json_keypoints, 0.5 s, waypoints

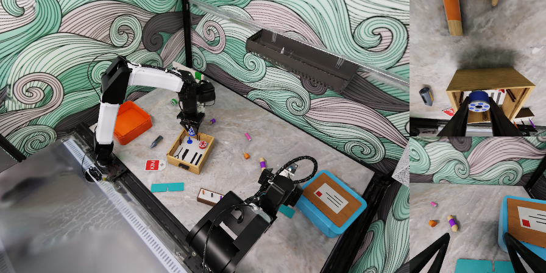R 381 -288 114, 91 13 -39, 13 -99 -4, 95. L 332 126 82, -4 -8 -100, 33 -94 6, 34. Camera -96 -360 821, 46 44 -77, 69 -72 0
{"right": {"points": [271.5, -304.3, 160.5, 373.6, -231.6, 116.1, 388.3, -345.1, 111.8]}, "left": {"points": [337.4, 136.4, 201.8, 341.2, 100.8, 84.1, 323.3, 152.1, 80.6]}}

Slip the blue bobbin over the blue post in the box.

{"right": {"points": [271.5, -304.3, 160.6, 373.6, -231.5, 116.3, 388.4, -345.1, 112.0]}, "left": {"points": [328.6, 138.7, 194.0, 324.1, 108.7, 75.4, 307.3, 153.5, 74.4]}}
